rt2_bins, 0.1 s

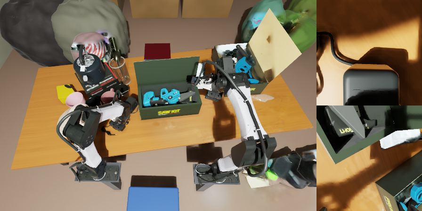R 347 -250 261, 51 10 -86, 84 -25 48, 74. L 265 240 16, 13 38 -92, 90 -43 -5, 39. Camera -190 -26 978, 52 3 -85, 2 -100 -2

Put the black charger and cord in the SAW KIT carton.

0 128 128 128 128 128 128 49 127 127 137 128 128 120 255
